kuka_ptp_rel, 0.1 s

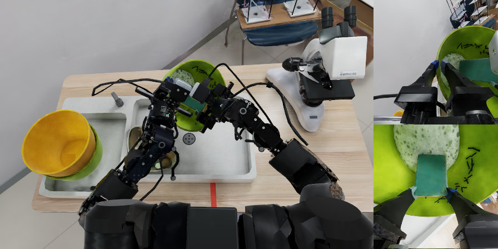R joints 38 19 -47 87 23 13 -42, 385 30 198, 56 49 -67, 80 -54 27, 55. L joints -22 -33 35 114 8 17 43, 400 120 310, 98 -6 -17, -15 -78 -61, 4. Camera -4 10 864, 43 9 -90, 2 -100 -9

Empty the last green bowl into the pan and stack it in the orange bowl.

R: PTP_REL {A1 0.44, A2 -0.82, A3 -0.34, A4 -1.91, A5 -0.71, A6 0.07, A7 1.45}
R: GRIP(13.4)
L: GRIP(0.0)
